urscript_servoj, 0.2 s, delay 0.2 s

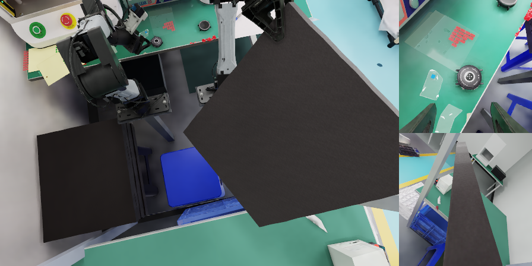R joints 171 39 103 -82 -21 -44, -97 -208 456, -93 -22 -29, -36 73 58, 28. L joints 10 73 35 -35 36 60, 249 103 66, 34 -54 -77, -83 -56 2, 65. Camera -314 -27 799, 21 -1 -98, -21 -98 -4
servoj([2.9923, 0.6866, 1.8043, -1.4294, -0.3618, -0.7655]) # right
rq_move(177) # right
servoj([0.1658, 1.2666, 0.6160, -0.6142, 0.6285, 1.0396]) # left
rq_move(75) # left

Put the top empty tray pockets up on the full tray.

servoj([3.0338, 0.7005, 1.7655, -1.5094, -0.6471, -0.6213]) # right
rq_move(255) # right
rq_move(72) # left
